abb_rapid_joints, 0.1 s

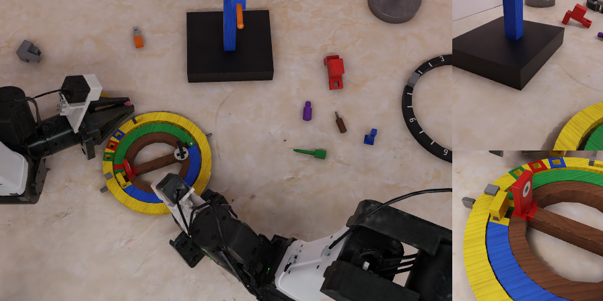R joints 64 116 39 45 12 8, 238 81 29, 57 65 -50, 75 -66 -1, 0. L joints 0 128 40 69 59 16, 404 168 44, 50 -85 -17, -86 -51 1, 11. Camera -6 -1 845, 39 0 -92, 0 -100 0
T_ROB_R: MoveAbsJ [63.6,115.5,39.4,45.3,11.9,7.5], vmax, fine, tool0;
T_ROB_R: g_MoveTo 0.0;
T_ROB_L: MoveAbsJ [0.4,127.8,40.0,68.6,59.1,16.0], vmax, fine, tool0;
T_ROB_L: g_MoveTo 10.9;

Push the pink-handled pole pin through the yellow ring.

T_ROB_R: MoveAbsJ [63.7,115.7,39.1,43.9,11.9,7.8], vmax, fine, tool0;
T_ROB_L: MoveAbsJ [0.2,127.4,38.8,69.5,58.9,15.8], vmax, fine, tool0;
T_ROB_L: g_MoveTo 0.0;
